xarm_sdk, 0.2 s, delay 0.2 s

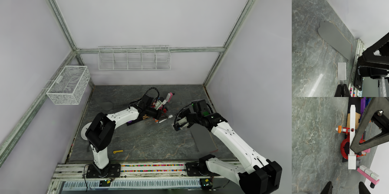R 264 -159 202, 45 49 -74, 65 39 65, 36. L 281 -91 180, -7 -89 -44, -62 -31 72, 3. Camera -114 58 871, 64 -2 -77, -2 -100 1
right.set_servo_cartesian([264.5, -159.2, 201.9, 138.7, -8.0, 128.3])
right.set_gripper_position(331)
left.set_servo_cartesian([280.9, -90.8, 179.8, 121.4, -32.2, -22.6])
left.set_gripper_position(28)

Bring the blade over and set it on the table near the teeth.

right.set_servo_cartesian([266.3, -155.1, 211.7, 135.8, -7.2, 129.6])
right.set_gripper_position(341)
left.set_servo_cartesian([280.8, -91.0, 178.3, 121.5, -31.9, -22.7])
left.set_gripper_position(0)
